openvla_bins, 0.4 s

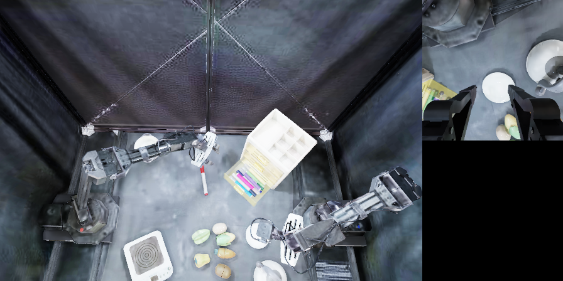R 266 342 888, 8 34 94, -28 91 -30, 42. L 17 76 1123, 37 37 85, -46 87 -18, 41. Camera 1134, 3 -44 -90

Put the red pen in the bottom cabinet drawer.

128 128 128 128 128 128 172 99 108 143 115 111 116 173
